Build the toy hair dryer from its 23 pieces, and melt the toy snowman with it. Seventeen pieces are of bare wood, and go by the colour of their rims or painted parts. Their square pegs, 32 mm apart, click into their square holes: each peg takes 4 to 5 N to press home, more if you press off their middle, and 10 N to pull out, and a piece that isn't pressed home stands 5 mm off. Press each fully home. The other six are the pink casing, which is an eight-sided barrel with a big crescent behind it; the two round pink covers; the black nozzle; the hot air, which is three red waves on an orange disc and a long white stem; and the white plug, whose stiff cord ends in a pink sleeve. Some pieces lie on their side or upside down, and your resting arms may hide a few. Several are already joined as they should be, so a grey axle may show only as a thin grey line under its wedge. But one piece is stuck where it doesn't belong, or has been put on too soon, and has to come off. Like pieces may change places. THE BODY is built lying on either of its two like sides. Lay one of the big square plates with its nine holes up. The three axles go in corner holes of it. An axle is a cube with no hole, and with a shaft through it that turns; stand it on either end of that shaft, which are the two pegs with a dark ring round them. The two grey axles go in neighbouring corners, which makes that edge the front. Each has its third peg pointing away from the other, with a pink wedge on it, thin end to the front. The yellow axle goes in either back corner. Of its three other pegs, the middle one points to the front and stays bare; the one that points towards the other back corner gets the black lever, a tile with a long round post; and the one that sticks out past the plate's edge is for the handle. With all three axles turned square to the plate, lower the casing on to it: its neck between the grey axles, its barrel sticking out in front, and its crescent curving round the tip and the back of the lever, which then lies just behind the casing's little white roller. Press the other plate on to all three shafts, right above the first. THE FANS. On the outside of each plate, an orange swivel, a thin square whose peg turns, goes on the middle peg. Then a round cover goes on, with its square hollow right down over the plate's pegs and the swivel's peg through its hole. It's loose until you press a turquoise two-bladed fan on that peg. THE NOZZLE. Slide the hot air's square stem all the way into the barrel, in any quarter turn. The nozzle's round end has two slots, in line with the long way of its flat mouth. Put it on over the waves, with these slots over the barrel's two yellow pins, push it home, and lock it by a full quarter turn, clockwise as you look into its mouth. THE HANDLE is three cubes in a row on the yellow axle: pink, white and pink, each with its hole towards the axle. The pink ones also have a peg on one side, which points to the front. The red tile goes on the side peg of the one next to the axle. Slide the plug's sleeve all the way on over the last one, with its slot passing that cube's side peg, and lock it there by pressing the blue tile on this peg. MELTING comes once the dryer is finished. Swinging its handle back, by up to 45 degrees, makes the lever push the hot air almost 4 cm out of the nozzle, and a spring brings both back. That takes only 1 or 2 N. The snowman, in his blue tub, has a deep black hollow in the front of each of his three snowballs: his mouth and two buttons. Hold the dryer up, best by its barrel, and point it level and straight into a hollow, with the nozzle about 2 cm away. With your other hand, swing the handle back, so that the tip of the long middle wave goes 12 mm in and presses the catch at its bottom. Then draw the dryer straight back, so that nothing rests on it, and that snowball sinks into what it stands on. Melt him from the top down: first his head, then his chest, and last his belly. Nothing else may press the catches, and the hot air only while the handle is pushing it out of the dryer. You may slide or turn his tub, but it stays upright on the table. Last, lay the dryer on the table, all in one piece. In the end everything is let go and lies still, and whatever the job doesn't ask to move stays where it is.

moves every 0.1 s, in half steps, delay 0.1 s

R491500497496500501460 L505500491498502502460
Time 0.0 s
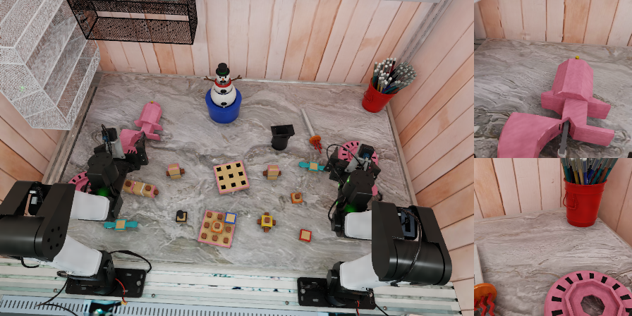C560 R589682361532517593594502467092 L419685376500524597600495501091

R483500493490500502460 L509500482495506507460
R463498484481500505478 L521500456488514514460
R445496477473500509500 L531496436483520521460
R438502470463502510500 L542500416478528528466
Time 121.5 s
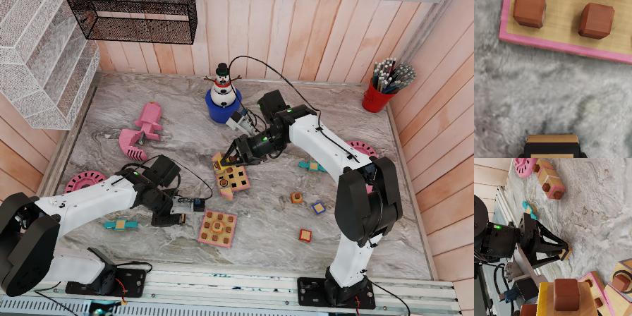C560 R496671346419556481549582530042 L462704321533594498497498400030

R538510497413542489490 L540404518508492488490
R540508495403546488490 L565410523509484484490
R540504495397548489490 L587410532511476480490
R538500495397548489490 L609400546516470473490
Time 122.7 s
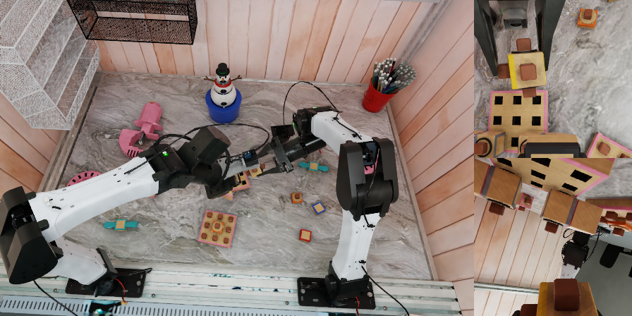C560 R515680347412539473538526412042 L502668335554579528530513405030

R493468481471508499490 L525462528510490486490
R493470485480506499490 L520468523510494488490
R496472487486504500490 L520468521510496488490
R496474489490502502490 L520468519510498488490
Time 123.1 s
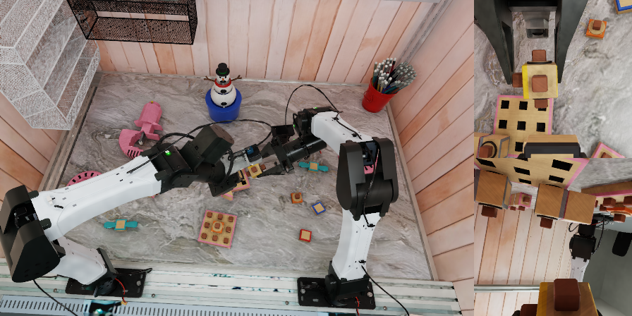C560 R515679346411538473536518408042 L503667336554579530533513407030

R496474489492502501490 L520468519510498490490
R496476489494502501490 L520470519510498490490
R496476489 L520470519508498490490
R496476489 L521468517508498488490
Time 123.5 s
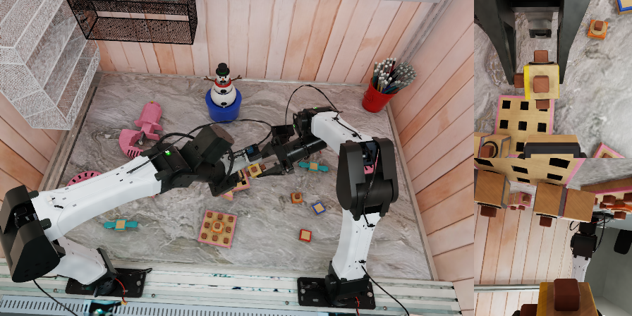C560 R515679346411537473535516408042 L503667336554579530534513407030

R496476490 L521468517508498488490
R496474490 L519468517508498488490
R496474490 L519470517510500490490
R496474490 L519470517510500490490
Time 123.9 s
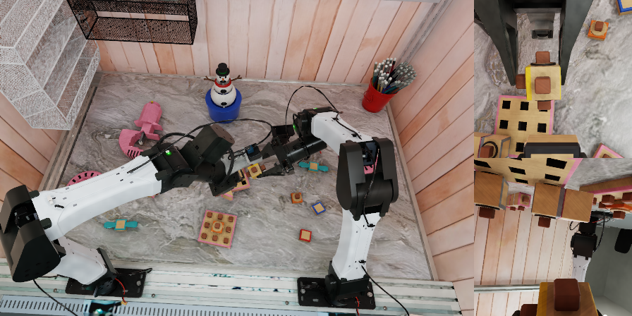C560 R515679346411537473535516408042 L503667336554579530534513407030

R496474490 L519470517510500490490
R496474490 L519470517510500490490
R496478490 L519468517510500490490
R499484492 L519472515508500490490
R499494494 L514480510507500493490
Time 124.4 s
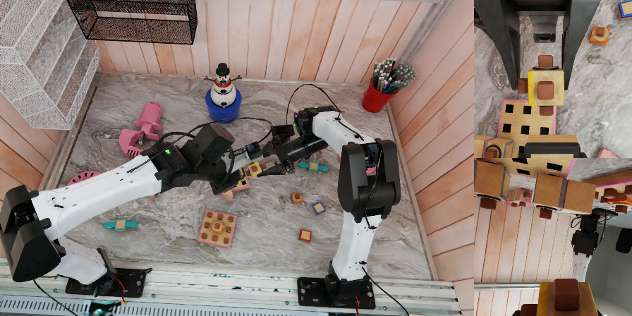C560 R515676345411537474534517408042 L504665338556576532535514407030

L509488507503500495490
L507490505
L507490505
L507490505
L507490505
L507492505
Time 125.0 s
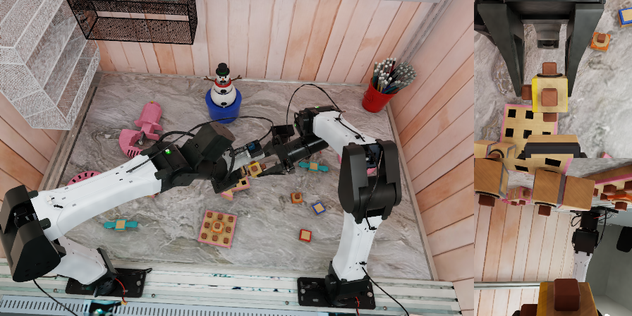C560 R515676345411537473534516407042 L505665338556576533535514407030

L507490505
L505492505
L505492505
L505492505
L505494503
L505494503
L505494503
L505494503
L505494503
L503494504
L503496504
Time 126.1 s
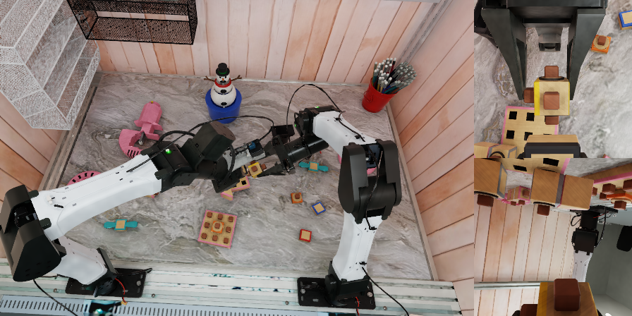C560 R515676345411536473534515407042 L505664338557575533535514407030

L502496502
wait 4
R485504495496498499490
R468508489490498500490
R455512484487498498490
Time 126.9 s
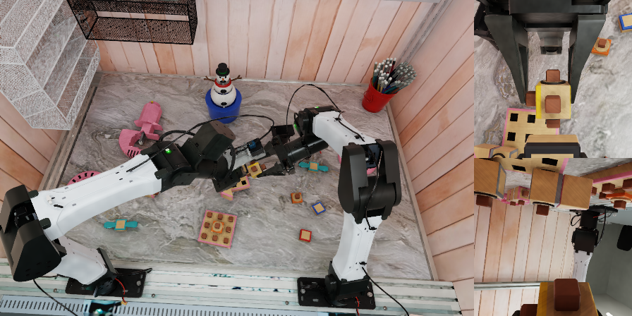C560 R514676344411536472535513407042 L506663338557575533535515407030

R449512485487500498490
R464492494498502500490
R482468503511504504490
R494466511513504506490
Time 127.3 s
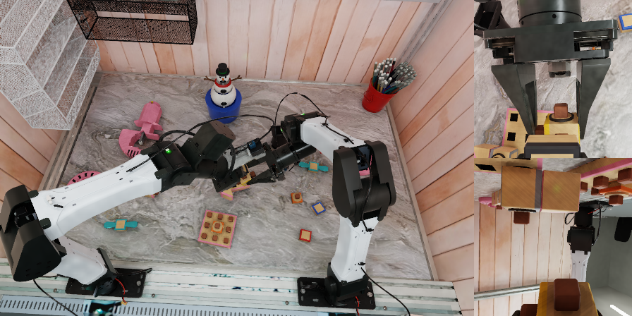C560 R508678340412535468536506407042 L506663338557575533535515407030

R498476511511502504490
R498492511507502503490
R500500510
R500500510
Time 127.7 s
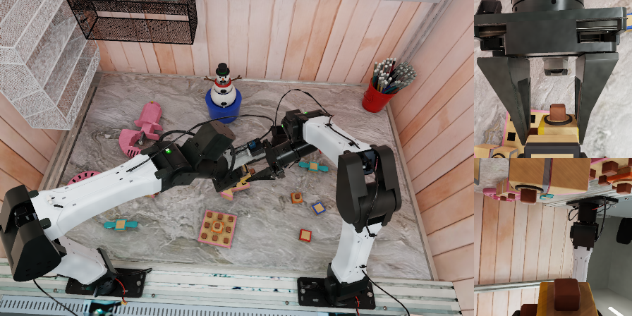C560 R507674340411535470535510407042 L506663338557575533535515407030

R499498508
R499500508
R499500508
R499498508
R499498508
R499498508
R499498508
R499498508
R499498506
R501498506
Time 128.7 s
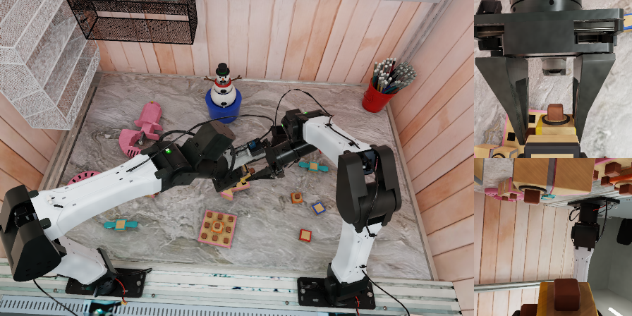C560 R507674341411535471535511407042 L506663338557575533535515407030

R501498504
hold
hold
R503498506
R504496510502502502490
R504496510
R501496508
R503498506
R503500504
R503500504
R503500504
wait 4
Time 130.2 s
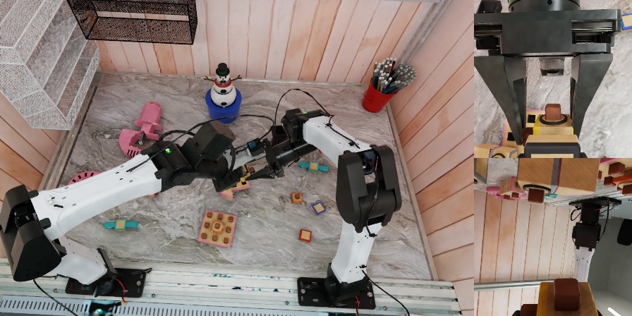C560 R507674341411535471535512407042 L506663338557575533535515407030

R502500502
hold
hold
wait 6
R500490498502500502490
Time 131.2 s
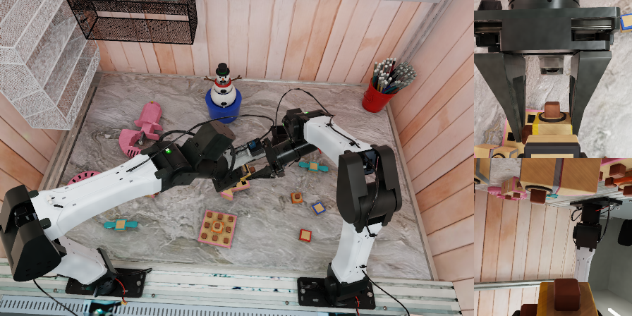C560 R507674341411535472534512407042 L506663338557575533535515407030

R499480496506500501490
R499472496509500503490
R501466494511500502490
R501468494511500502490
R501468494511500502490 L498504498
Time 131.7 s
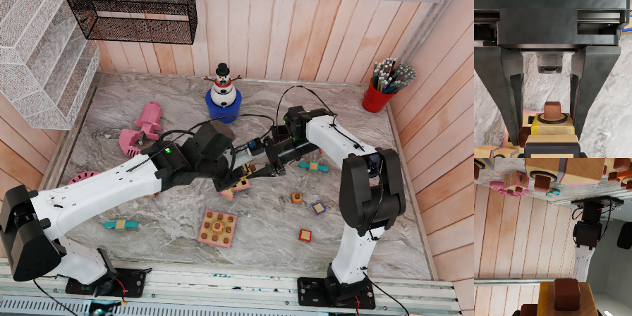C560 R507670341410535473534517408042 L506663339558574534535515407030

R499476494507500503490 L495508497
R499482496 L493510495
R495494497498500502490 L493512495
R496504499496500501490 L491512495
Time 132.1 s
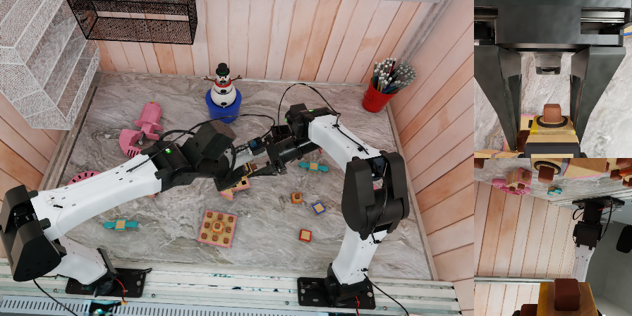C560 R508669341410536474534519408042 L507662339559573534535515407030

R496504499 L491512495
R496504499 L491512495
R496504499 L493512495
R496504499 L493512495
R496504499 L493512495
R496504501 L493512495
R498504500 L493512495
L493512495
L491510497
L491510497
L493510497
L493510495
L493510495
R498494498498500502490 L493512497
R495484497499500506490 L494514499
R488458492497500517490 L481542495493498516490
R482432487495500527490 L470572489486496525490
R479416483494500534490 L461590486483496531490
R479416483494500534490 L463588486483498529490
R479418483493500532490 L463588486483498529490
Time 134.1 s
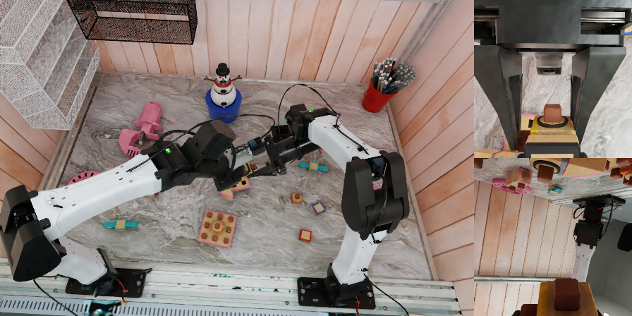C560 R508669341410535474533518408042 L507662339559573534535515407031

R479418485493500532490 L465586486483498529490
R479418485493500532490 L465586486483496529490
R479418485495500531490 L465584486483496529490
R479420485495498531490 L465584486483496529490
